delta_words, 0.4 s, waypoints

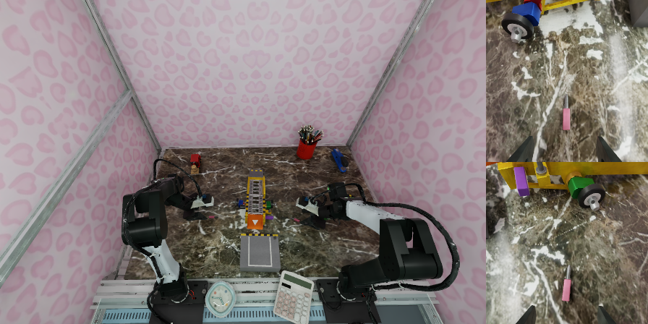R 251 825 391, -61 77 21, 33 0 95, 55. L -182 823 415, 64 77 1, 1 0 -100, 54. Camera 876, -1 76 65, 100 2 0

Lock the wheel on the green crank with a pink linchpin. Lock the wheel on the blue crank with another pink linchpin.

R left 5 down 17 near 3 cw 7 close 24 L right 6 down 16 near 1 tipaway 0 close 23
